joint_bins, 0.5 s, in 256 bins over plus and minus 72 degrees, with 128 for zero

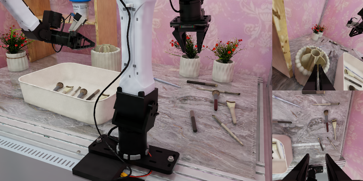R joints -7 90 86 -75 3 -6, 312 -353 198, 16 -9 -98, -3 -100 8, 41. L joints -8 118 63 35 57 -2, 464 95 138, 39 -90 -19, -84 -43 32, 5. Camera -438 -509 378, 84 38 -39, 41 -91 0

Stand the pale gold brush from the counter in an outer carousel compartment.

117 156 143 126 130 113 114 128 131 128 131 128 128 13
